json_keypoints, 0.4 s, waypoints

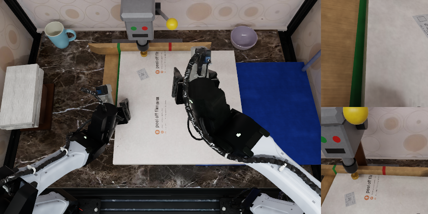R 337 -78 368, 92 20 -35, 17 -98 -13, 63. L 353 146 124, 83 -15 -53, 1 -96 28, 61. Camera -6 -15 942, 39 1 -92, 0 -100 -1
{"right": {"points": [227.5, -102.7, 409.3, 330.4, -37.9, 373.1, 344.4, -118.7, 362.5]}, "left": {"points": [252.8, 164.1, 187.7, 353.2, 107.4, 135.4, 352.7, 185.0, 112.6]}}

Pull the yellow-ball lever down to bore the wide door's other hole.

{"right": {"points": [274.5, -55.4, 439.5, 386.8, -6.0, 407.4, 393.2, -87.4, 408.4]}, "left": {"points": [252.7, 164.2, 188.2, 353.3, 107.8, 136.1, 352.7, 184.7, 113.4]}}
